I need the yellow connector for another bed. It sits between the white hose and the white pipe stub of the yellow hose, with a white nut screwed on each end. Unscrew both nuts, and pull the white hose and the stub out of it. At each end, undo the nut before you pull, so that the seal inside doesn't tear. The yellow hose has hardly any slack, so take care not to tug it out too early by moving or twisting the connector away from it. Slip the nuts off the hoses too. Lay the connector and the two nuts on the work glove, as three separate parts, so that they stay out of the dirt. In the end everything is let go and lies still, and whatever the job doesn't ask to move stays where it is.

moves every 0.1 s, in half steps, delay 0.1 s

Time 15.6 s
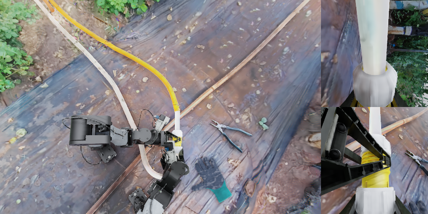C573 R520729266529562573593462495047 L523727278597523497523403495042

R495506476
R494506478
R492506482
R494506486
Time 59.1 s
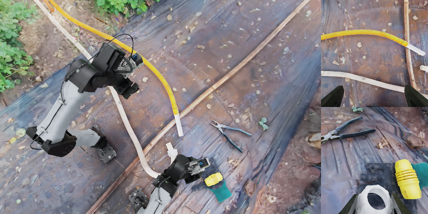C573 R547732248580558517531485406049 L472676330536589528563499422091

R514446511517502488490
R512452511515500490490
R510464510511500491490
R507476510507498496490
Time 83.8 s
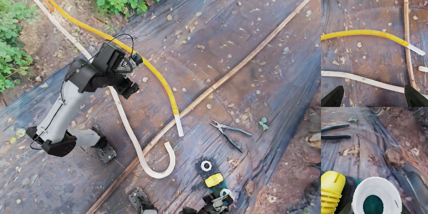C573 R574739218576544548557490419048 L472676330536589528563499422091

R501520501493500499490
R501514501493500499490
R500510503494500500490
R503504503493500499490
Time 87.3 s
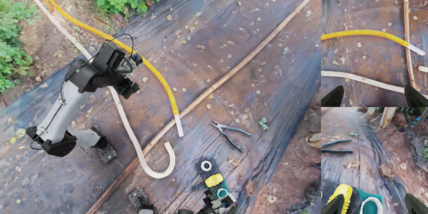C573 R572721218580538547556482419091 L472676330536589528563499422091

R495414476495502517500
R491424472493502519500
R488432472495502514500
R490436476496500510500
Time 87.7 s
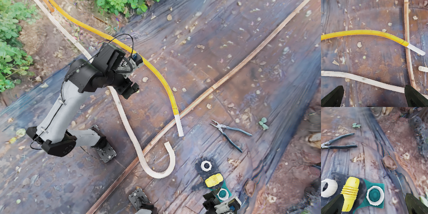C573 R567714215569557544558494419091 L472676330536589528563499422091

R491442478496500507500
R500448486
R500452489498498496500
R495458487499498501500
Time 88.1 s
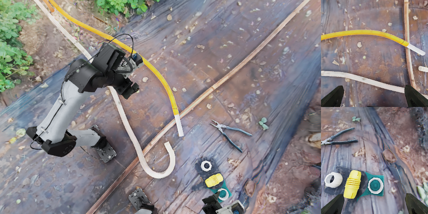C573 R565711213564564543557497418091 L472676330536589528563499422091

R494458486499498504500
R498456487500498503500
R497462489500498503500
R498468490501498501500
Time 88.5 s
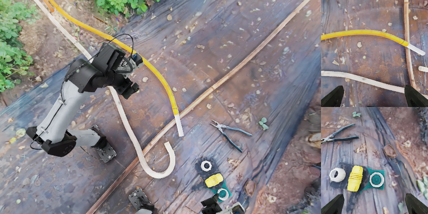C573 R563709211559569542557501418091 L472676330536589528563499422091

R504468493
R507470496500498494500
R506472497501498493500
R504474498503498494500
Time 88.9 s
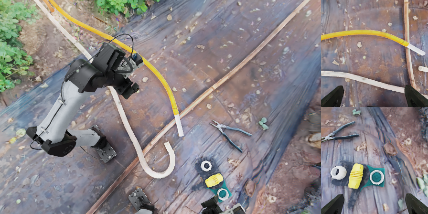C573 R562709211558570542557502418091 L472676330536589528563499422091

R504474498503498494500
R506478500
R503484500
R500492500
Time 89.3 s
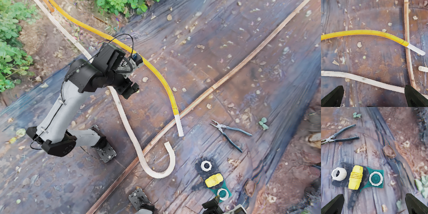C573 R563706211559568543558501418091 L472676330536589528563499422091

hold
hold
hold
hold
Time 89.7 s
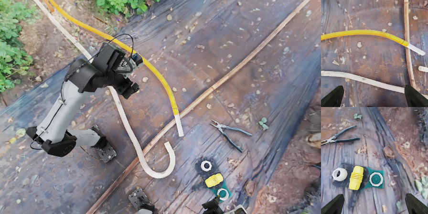C573 R563706211559568544558501419091 L472676330536589528563499422091

hold
hold
hold
hold
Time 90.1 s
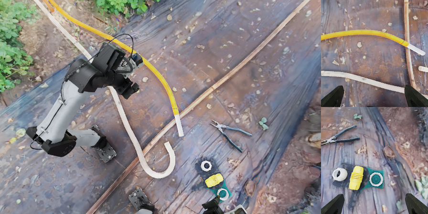C573 R563706211559568544558501419091 L472676330536589528563499422091

hold
hold
hold
hold
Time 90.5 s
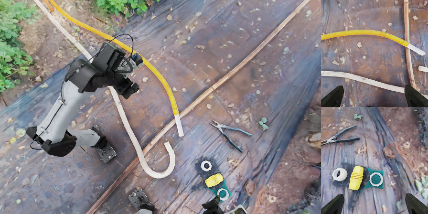C573 R563706211559568543558501419091 L472676330536589528563499422091

hold
hold
hold
hold
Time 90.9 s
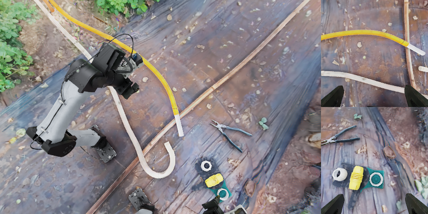C573 R563706211559568543558501419091 L472676330536589528563499422091

done
